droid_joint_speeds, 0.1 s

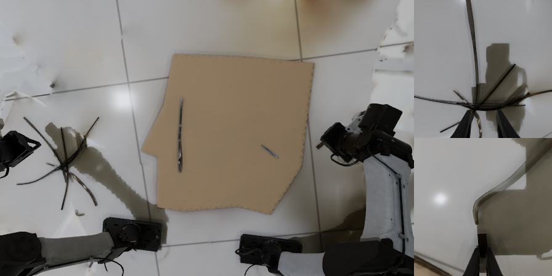R joints -20 124 89 -55 0 18, 376 -366 13, -1 1 -100, -62 -78 0, 9. L joints 49 119 100 -72 0 5, 260 532 90, -1 -1 -100, 70 -72 0, 31. Camera 397 -13 746, -8 4 -100, 11 -99 -5

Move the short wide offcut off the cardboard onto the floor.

[0.00, 0.00, 0.00, 0.00, -0.03, 0.00, 1.00, 0.06, 0.08, 0.13, -0.06, 0.00, 0.02, 0.66]
